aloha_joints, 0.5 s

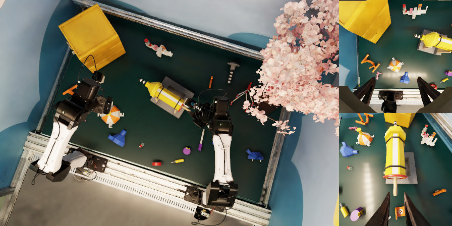R joints 14 101 81 -46 -37 -52, 374 -109 161, 18 67 -72, 96 -27 0, 28. L joints -10 83 103 -87 -3 -10, 286 264 298, 40 0 -92, 0 -100 0, 91. Camera 173 -67 1404, 12 4 -99, 30 -95 0
[-0.173, 1.442, 1.806, -1.519, -0.058, -0.173, 1.00, 0.240, 1.756, 1.421, -0.799, -0.643, -0.911, 0.31]

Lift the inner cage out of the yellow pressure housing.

[-0.173, 1.442, 1.806, -1.519, -0.058, -0.173, 1.00, 0.279, 1.784, 1.365, -0.684, -0.638, -0.873, 0.38]
